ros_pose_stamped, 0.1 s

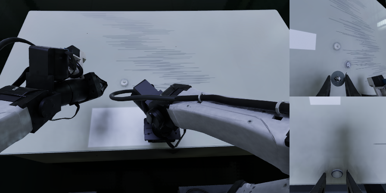R 202 -66 15, -1 -1 -100, -1 -100 1, 32. L 339 112 120, 57 -41 -71, 0 -87 50, 23. Camera 64 0 561, 47 -4 -88, -5 -100 3
right_pose: {position: {x: 0.2019, y: -0.0659, z: 0.0154}, orientation: {x: 1.000, y: -0.004, z: -0.003, w: 0.005}}
right_gripper: {position: 0.0317}
left_pose: {position: {x: 0.3389, y: 0.1117, z: 0.1200}, orientation: {x: 0.922, y: 0.075, z: 0.287, w: 0.247}}
left_gripper: {position: 0.0226}

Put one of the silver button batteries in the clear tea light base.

right_pose: {position: {x: 0.2002, y: -0.0676, z: 0.0131}, orientation: {x: 1.000, y: -0.004, z: -0.008, w: 0.007}}
right_gripper: {position: 0.0241}
left_pose: {position: {x: 0.3389, y: 0.1118, z: 0.1200}, orientation: {x: 0.922, y: 0.076, z: 0.287, w: 0.247}}
left_gripper: {position: 0.0175}
